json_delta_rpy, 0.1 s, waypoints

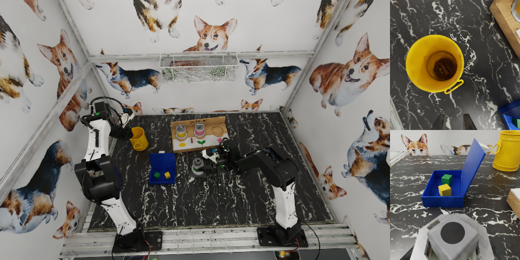R 324 38 67, -3 98 -21, 100 4 1, 54. L 437 381 186, 43 -22 -88, -39 -92 3, 19. Camera -119 58 878, 64 -1 -77, -3 -100 -1

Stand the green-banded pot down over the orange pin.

{"right": {"position": {"x": -0.8, "y": -1.0, "z": -4.2}, "rotation": {"roll": 0.1, "pitch": 0.4, "yaw": -0.2}, "grip": 0.47}, "left": {"position": {"x": -27.7, "y": -16.0, "z": 2.3}, "rotation": {"roll": -1.4, "pitch": -4.3, "yaw": -17.5}, "grip": 0.20}}
